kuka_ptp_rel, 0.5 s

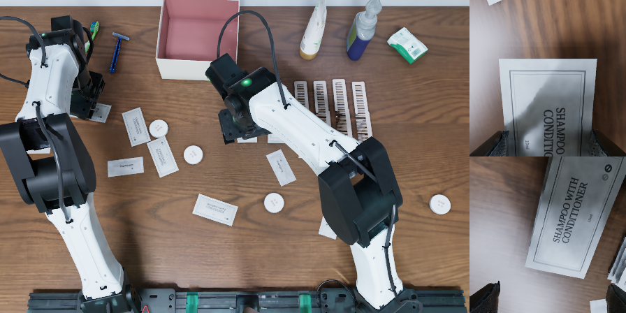R joints 37 125 103 -60 5 22, 375 3 67, 14 0 -99, 24 -97 4, 61. L joints 11 131 109 -67 -9 -66, 434 369 56, -1 17 -99, 98 -21 -5, 46. Camera 30 35 891, 32 -1 -95, 0 -100 1

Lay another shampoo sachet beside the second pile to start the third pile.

R: PTP_REL {A1 6.80, A2 -7.77, A3 -11.98, A4 4.29, A5 -2.20, A6 -12.81}
R: GRIP(61.9)
L: PTP_REL {A1 -8.73, A2 -4.69, A3 -7.86, A4 3.33, A5 0.49, A6 7.99}
L: GRIP(40.7)
